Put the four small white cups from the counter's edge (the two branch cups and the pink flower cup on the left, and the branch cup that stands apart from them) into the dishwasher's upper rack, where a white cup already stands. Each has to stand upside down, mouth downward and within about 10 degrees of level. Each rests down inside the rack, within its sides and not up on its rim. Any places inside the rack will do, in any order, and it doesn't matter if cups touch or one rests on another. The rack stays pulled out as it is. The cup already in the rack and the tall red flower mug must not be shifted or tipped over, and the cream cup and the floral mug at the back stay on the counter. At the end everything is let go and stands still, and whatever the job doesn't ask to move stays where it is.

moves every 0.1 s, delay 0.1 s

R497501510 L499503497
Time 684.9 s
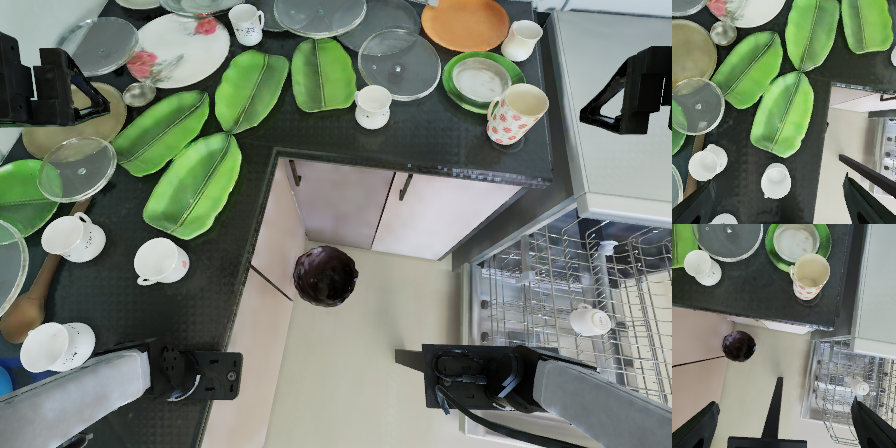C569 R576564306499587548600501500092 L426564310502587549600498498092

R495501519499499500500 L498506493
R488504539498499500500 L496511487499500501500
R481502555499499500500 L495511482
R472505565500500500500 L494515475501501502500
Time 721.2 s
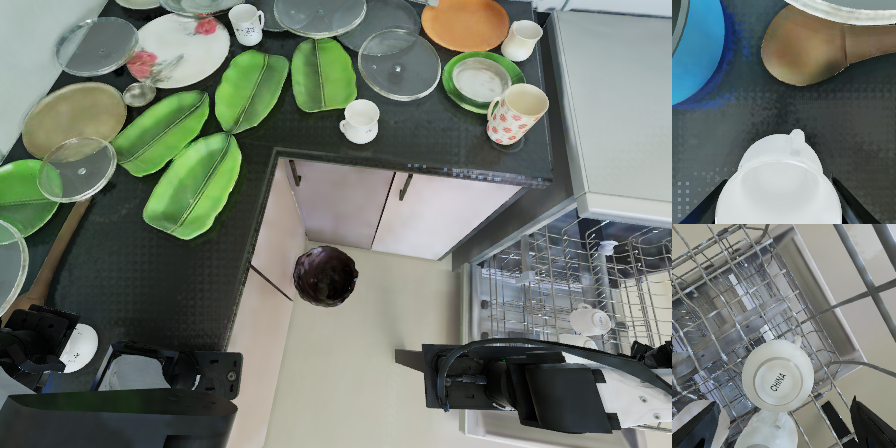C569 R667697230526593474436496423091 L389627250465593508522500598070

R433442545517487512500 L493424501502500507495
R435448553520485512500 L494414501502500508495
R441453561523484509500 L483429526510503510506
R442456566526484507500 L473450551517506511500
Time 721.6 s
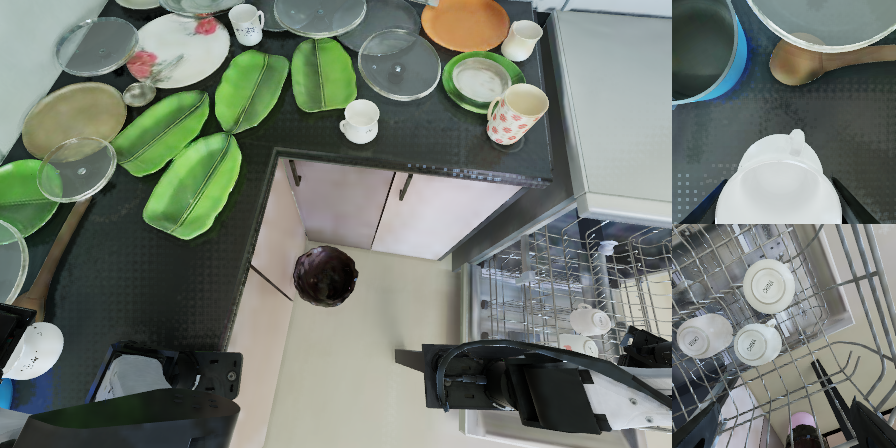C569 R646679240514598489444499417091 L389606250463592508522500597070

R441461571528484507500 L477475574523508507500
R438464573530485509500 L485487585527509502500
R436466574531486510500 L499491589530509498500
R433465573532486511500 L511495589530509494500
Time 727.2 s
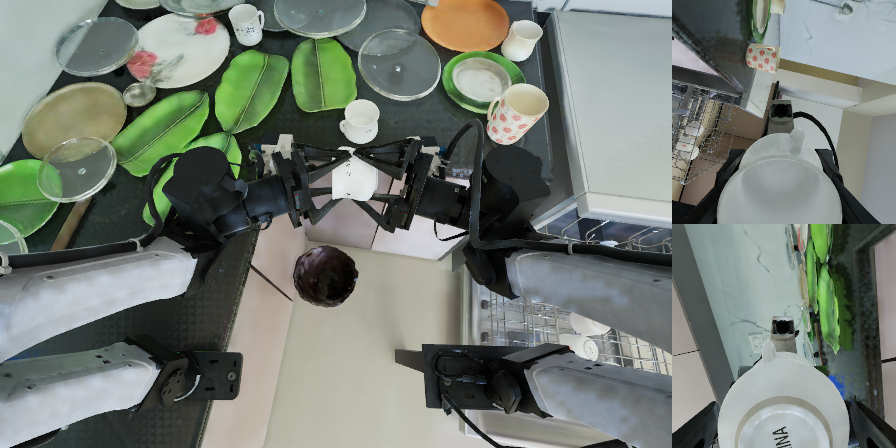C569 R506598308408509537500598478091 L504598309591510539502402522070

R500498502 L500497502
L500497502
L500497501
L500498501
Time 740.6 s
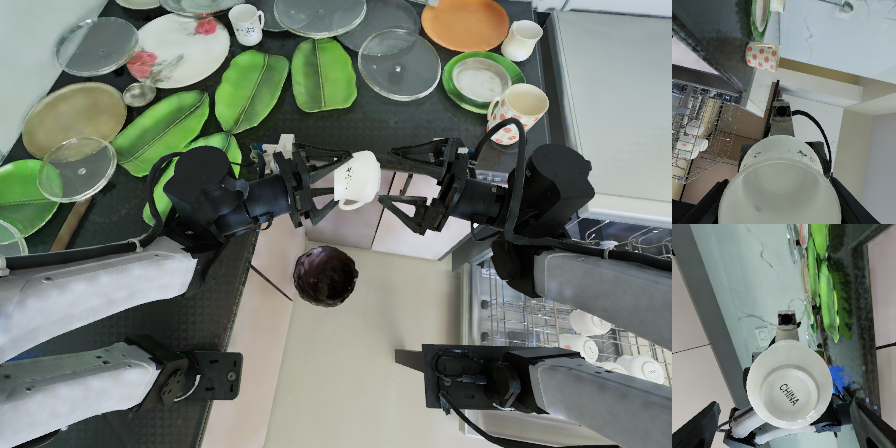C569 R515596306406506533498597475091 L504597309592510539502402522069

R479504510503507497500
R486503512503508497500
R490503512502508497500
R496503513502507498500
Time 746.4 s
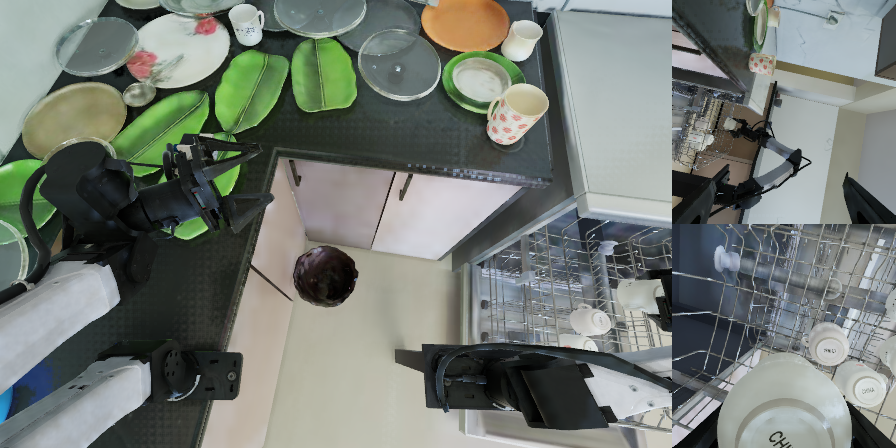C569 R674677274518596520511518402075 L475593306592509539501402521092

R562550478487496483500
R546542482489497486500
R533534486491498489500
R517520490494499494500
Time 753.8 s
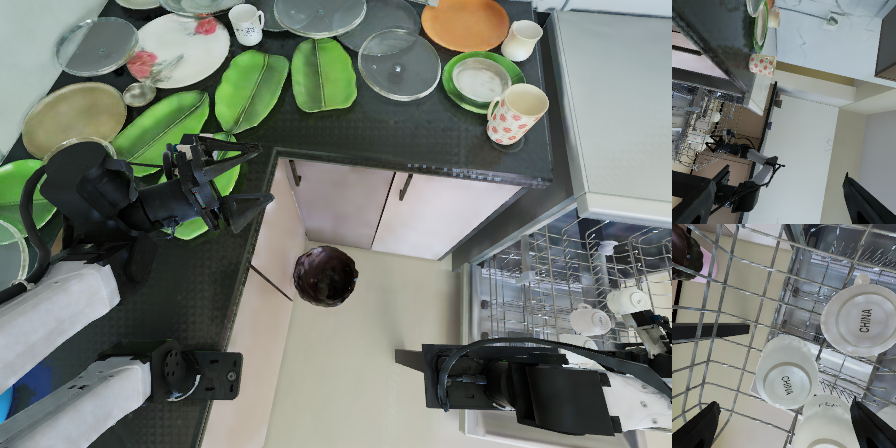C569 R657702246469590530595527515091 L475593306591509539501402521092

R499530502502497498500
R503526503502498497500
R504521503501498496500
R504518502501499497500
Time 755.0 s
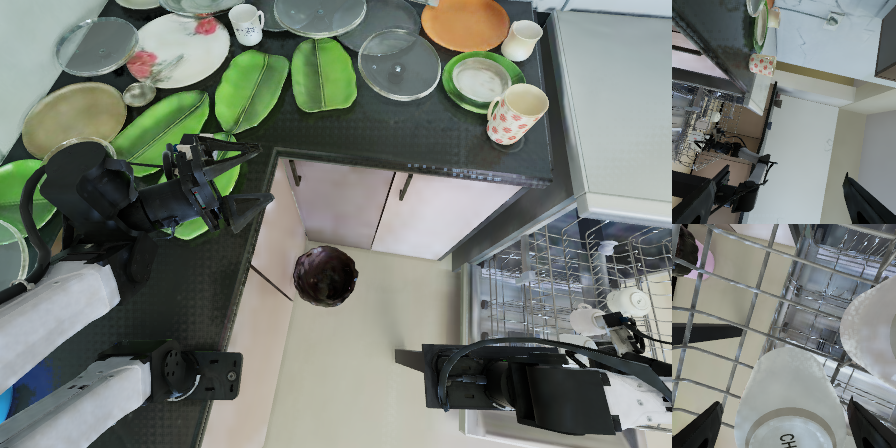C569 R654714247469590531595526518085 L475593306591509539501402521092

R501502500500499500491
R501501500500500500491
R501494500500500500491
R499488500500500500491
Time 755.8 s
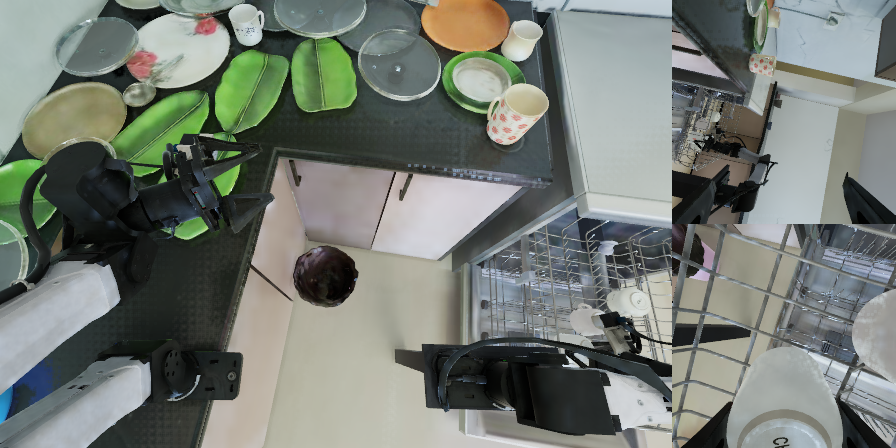C569 R651713247467589531594529519069 L475593306591509539501402521092

R522435501496506495495
R529436502493511494506
R537452502489521493500
R541468504487528494500
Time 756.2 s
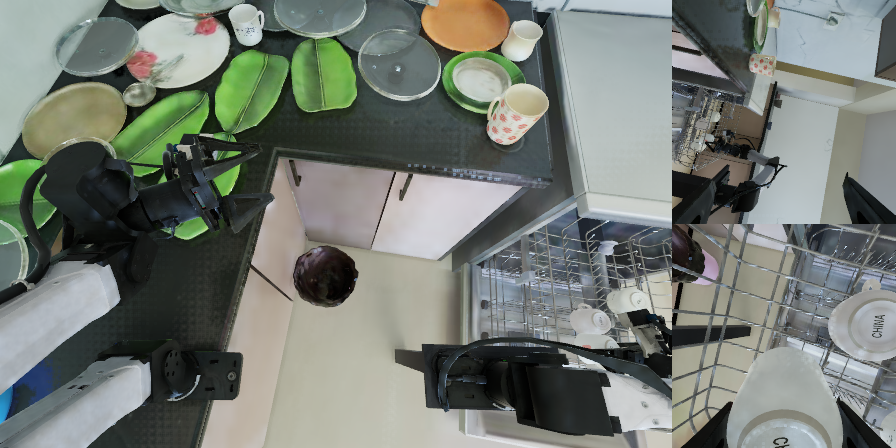C569 R657697247473591531596525512069 L475593306591509539501402521092

R547482507486536494500
R554487508486541493500
R565489510487545490500
R565492510490547489500
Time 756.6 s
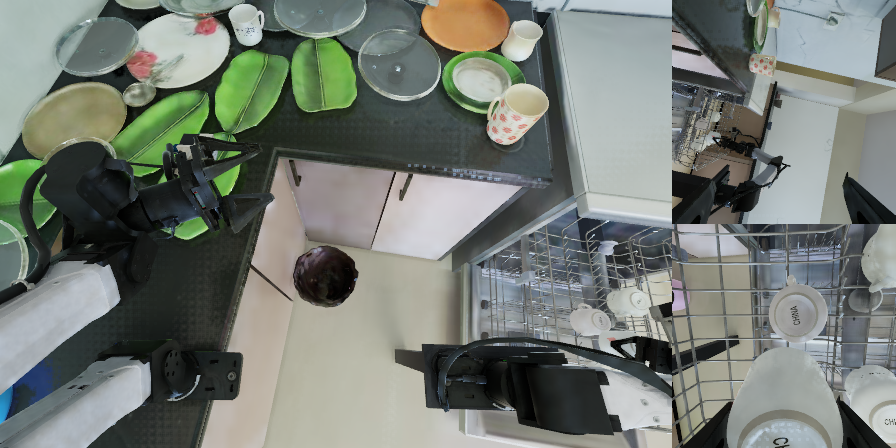C569 R671694249489596526596517479069 L475593306591509539501402521092

R556498511494547491500
R546503511497547494500
R533504509499539496500
R527501507499532496500
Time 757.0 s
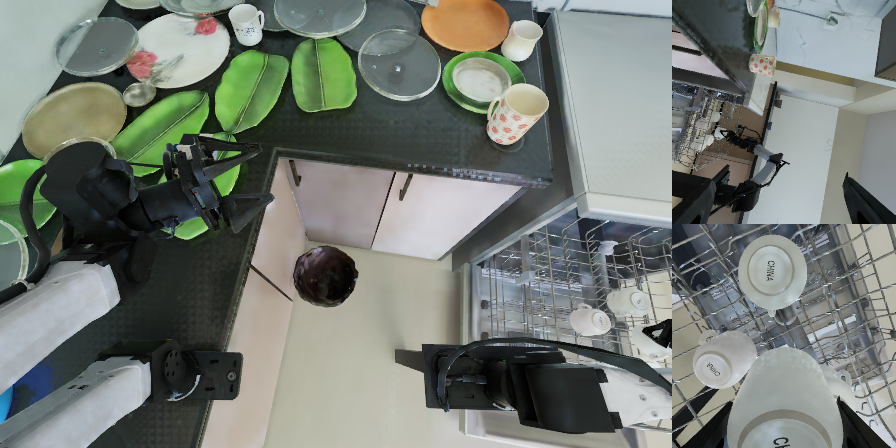C569 R690694253511597521580504440069 L475593306591509539501402521092

R518497504499521498500
R513495502499514498500
R509494501499508498500
R508494501498505498500
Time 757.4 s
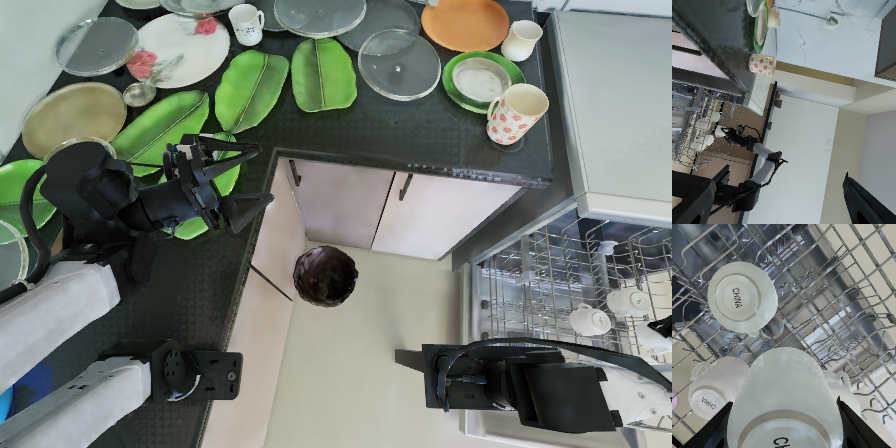C569 R694695254516597519567503426069 L475593306591509539501402521092

R507495501498503498500
R507495501498503498500
R506495502
R506495501
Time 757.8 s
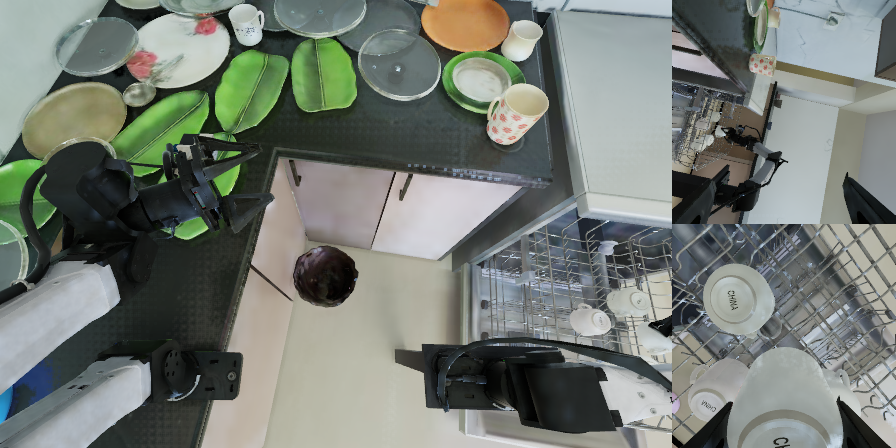C569 R694695254517597517565502424069 L475593306591509539501402521092

R504495501
R504495500
R503496500
R503496500
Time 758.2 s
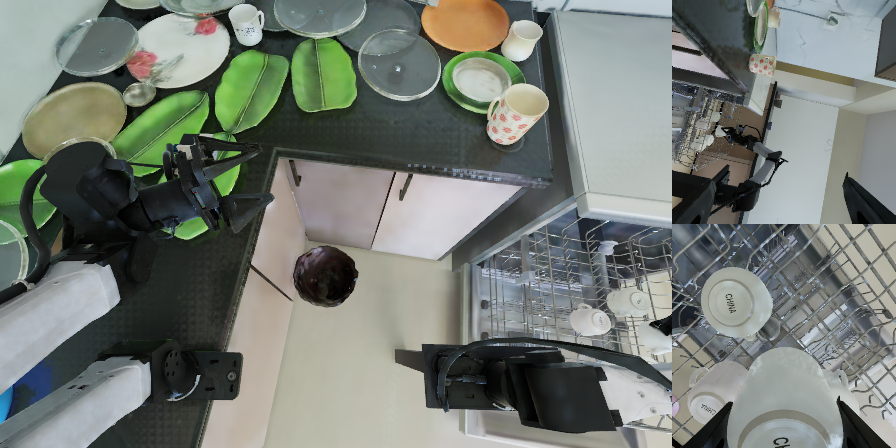C569 R695695254518597516564501423069 L475593306591509539501402521092

R503496500
R503496500
R503496500
R502497500
R501497500
R501497500
R501497500
R501497500
R501498500
R501498500
R501498500
R501498500
R501498500
R501498500
R502503500
R502508501500502501500
R503517501
R499530501500503503500
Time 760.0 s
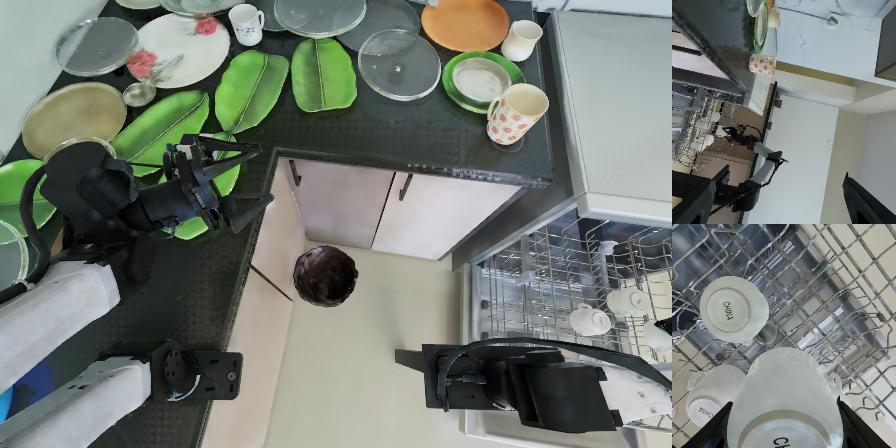C569 R698693254521596516564500423069 L475593306591509539501402521092

R489547500500503506500
R479561499500503508500
R475561499500502509500
R479555499500502507500
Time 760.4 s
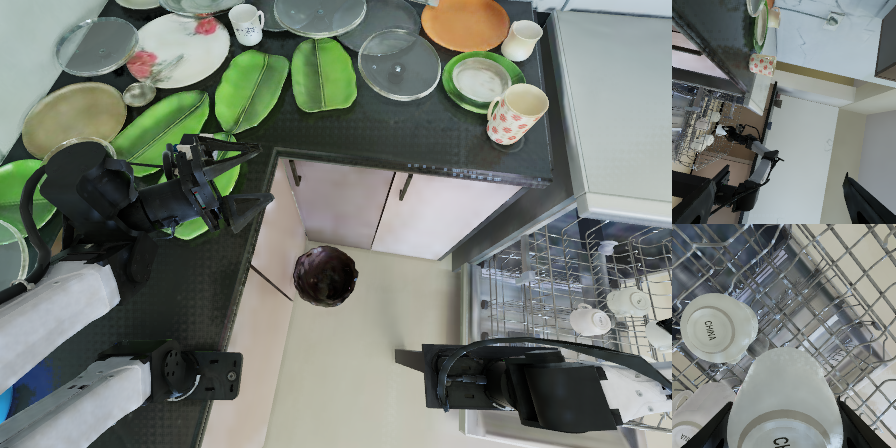C569 R700700254522596516562499422069 L475593306591509539501402521092

R486545500500501505500
R487540500500501504500
R485537500500501504500
R482536500500501505500
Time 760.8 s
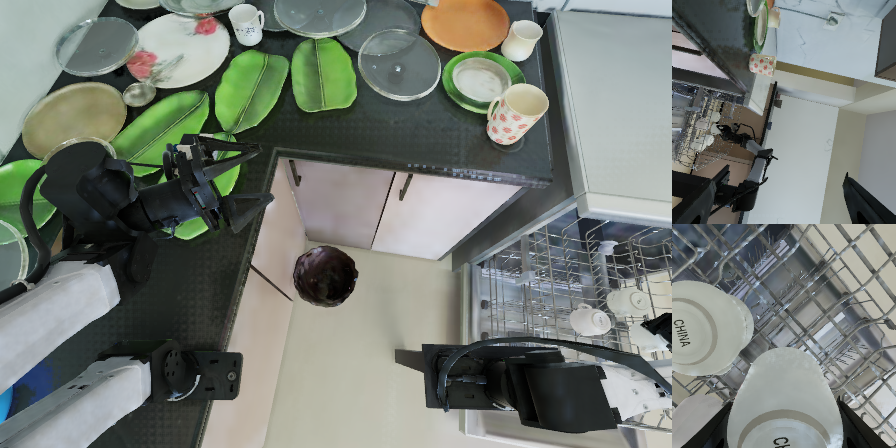C569 R700708254522596516562499422069 L475593306591509539501402521092

R482532500500501505500
R483527500500501505500
R484524500500501505514
R484524500500501504512
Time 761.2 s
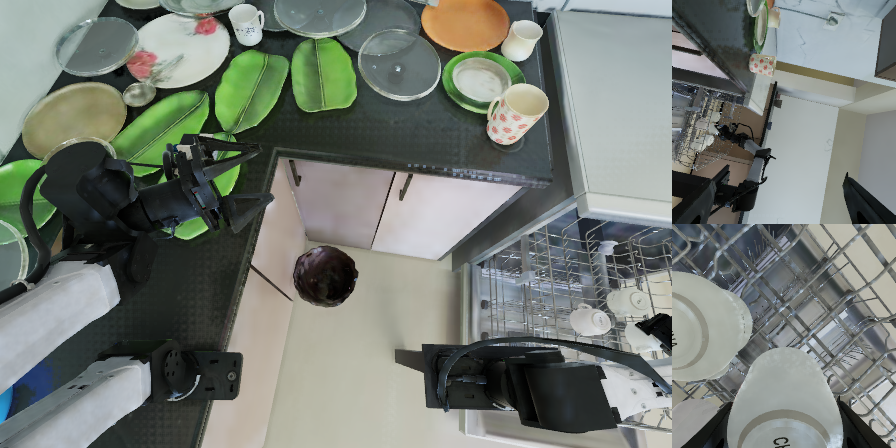C569 R700710254521596516562500422071 L475593306591509539501402521092

R482525500500501505507
R478528499500501506500
R480522500499501507500
R487510500500501505500
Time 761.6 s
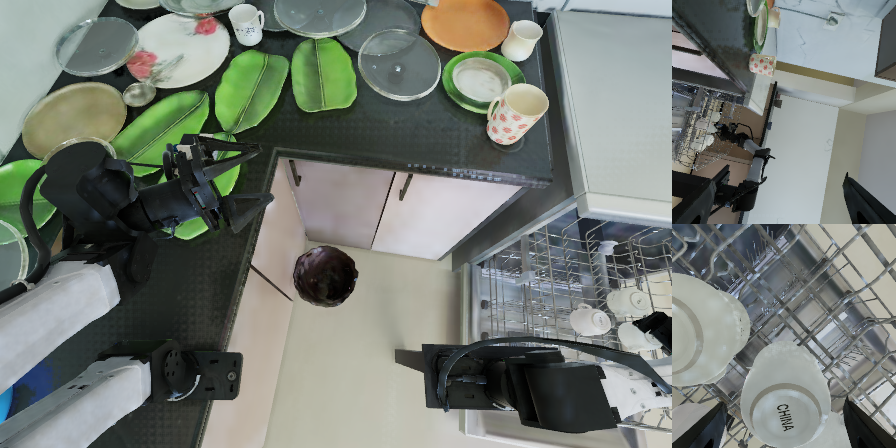C569 R699713254521596516562500421080 L475593306591509539501402521092

R499492501
R507480502
R509470502
R512459503
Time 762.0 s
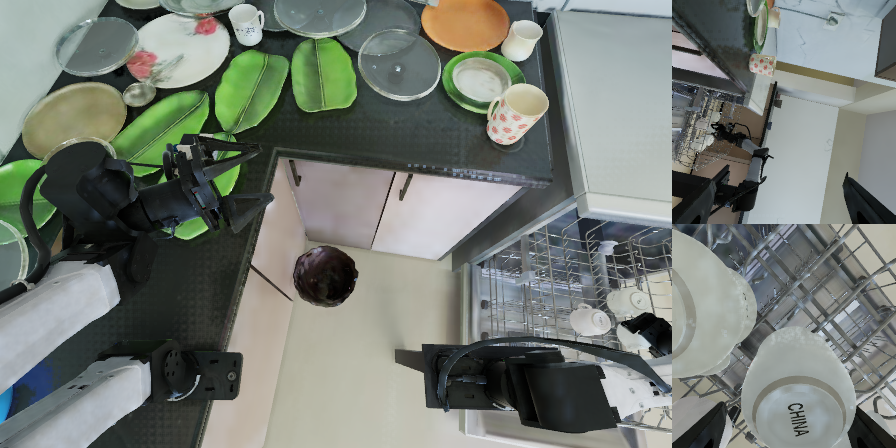C569 R695716254516597516561503421080 L475593306591509539501402521092

R515447503500499497511
R518439503500499496511
R515434503500499496505
R509433502500499497500
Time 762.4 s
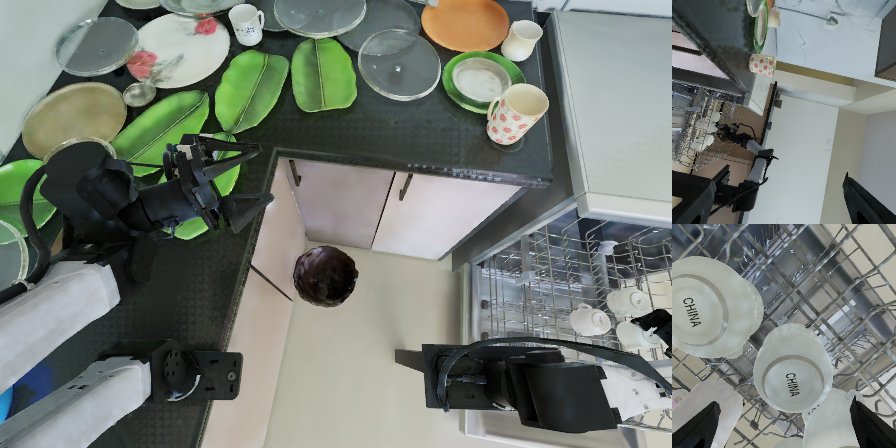C569 R697705254515598516561503421091 L475593306591509539501402521092

R499431500
R491430499
R489427499
R491425499500500497500
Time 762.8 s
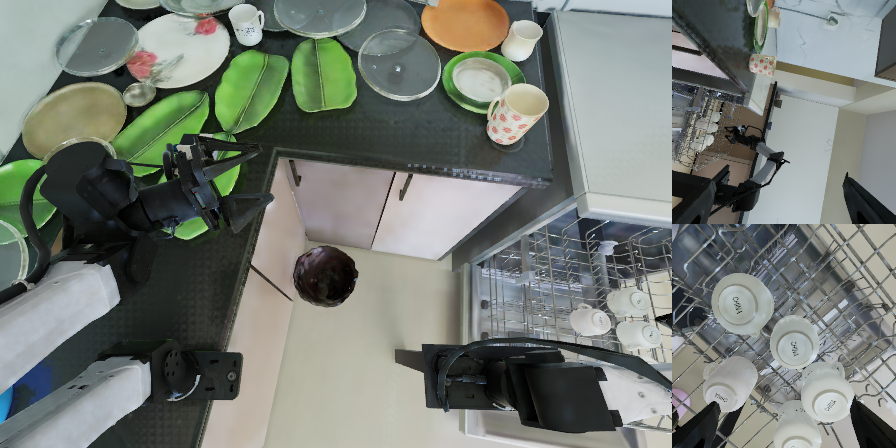C569 R694688254515598516561504421091 L475593306591509539501402521092

R494435499500500496500
R494446499500500497500
R495465499
R496479499
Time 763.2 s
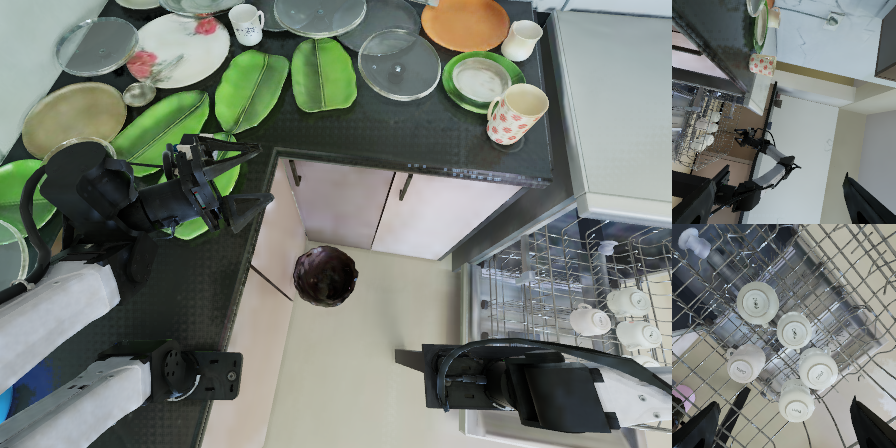C569 R693671254517597516561502421091 L475593306591509539501402521092

R497487499
R497487499
R497487499
R500487499
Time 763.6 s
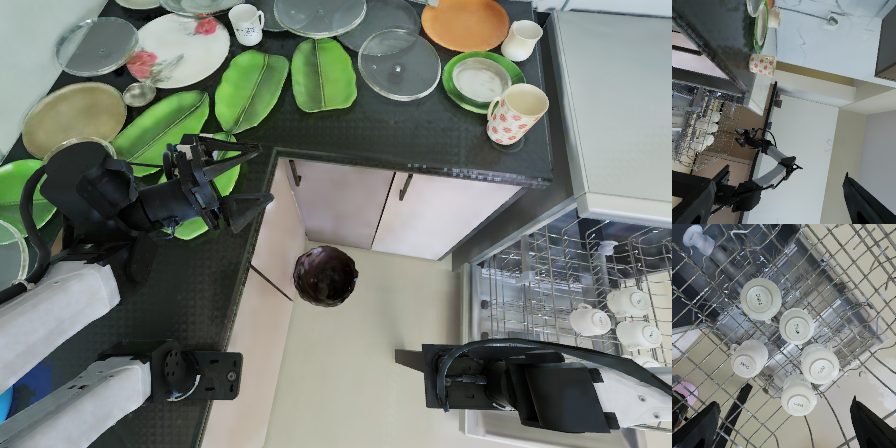C569 R691670254516597516561503421091 L475593306591509539501402521092

R503488499
R502493499
hold
R498502499
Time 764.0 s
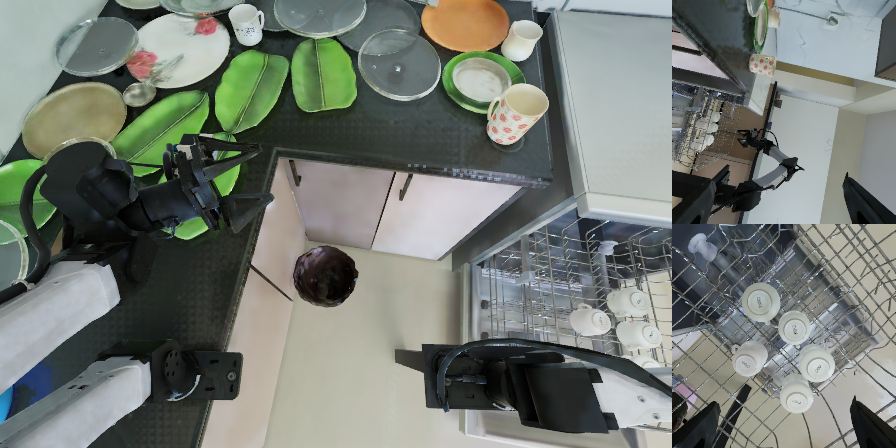C569 R692666254518597516561502421091 L475593306591509539501402521092

R498502499
R499502499
hold
hold
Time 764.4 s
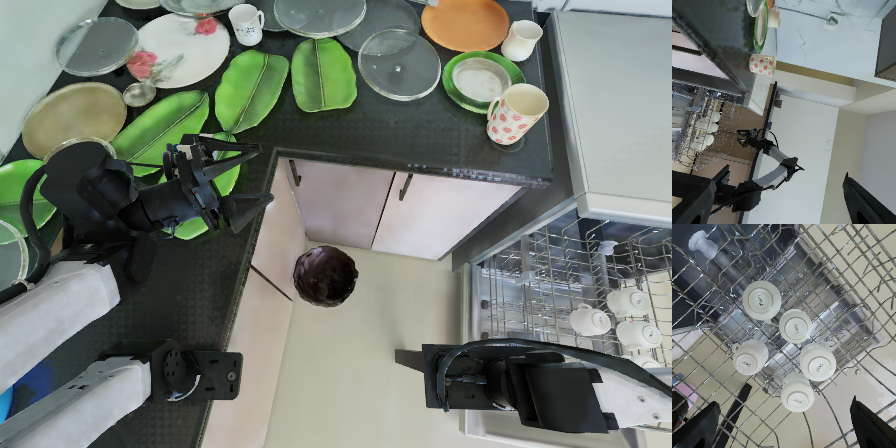C569 R691666254517597516561502421091 L475593306591509539501402521092

hold
hold
hold
hold
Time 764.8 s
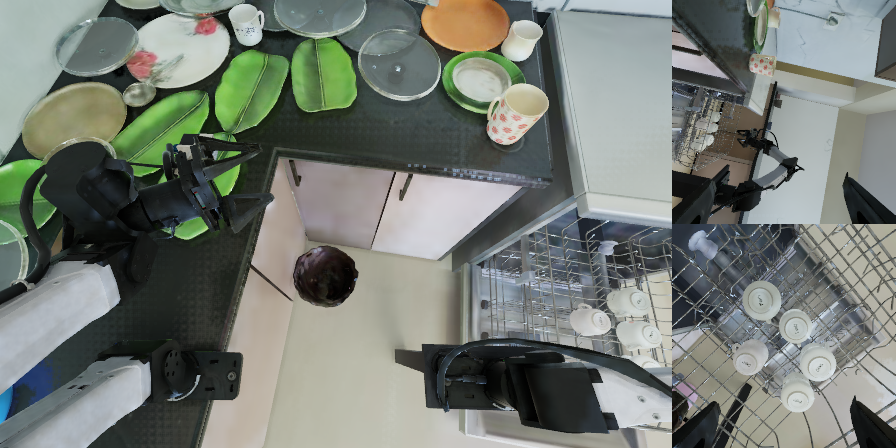C569 R691666254517597516561502421091 L475593306591509539501402521092

hold
hold
hold
hold
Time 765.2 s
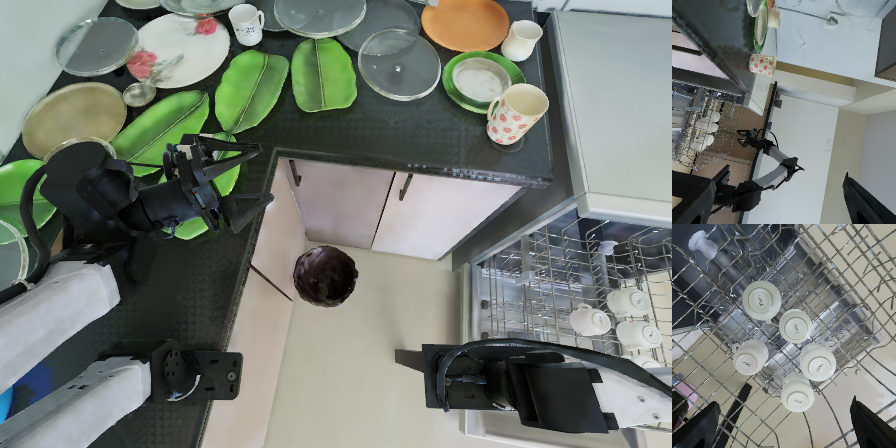C569 R691666254517597516561502421091 L475593306591509539501402521092

hold
hold
hold
hold
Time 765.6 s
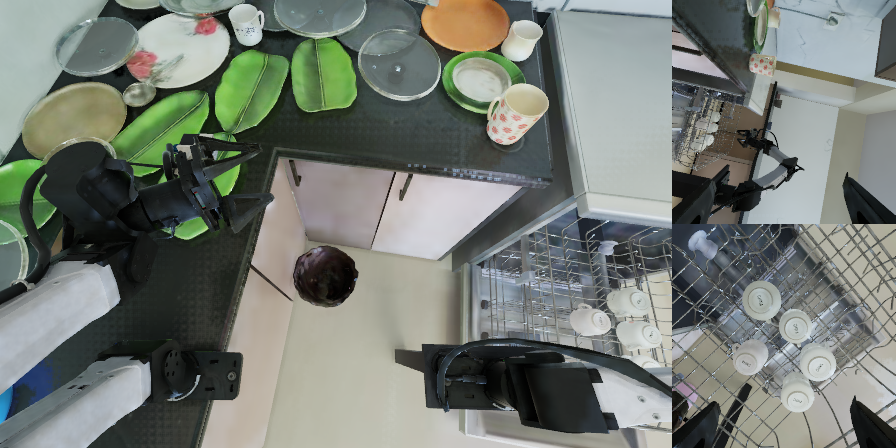C569 R691666254517597516561502421091 L475593306591509539501402521092

done
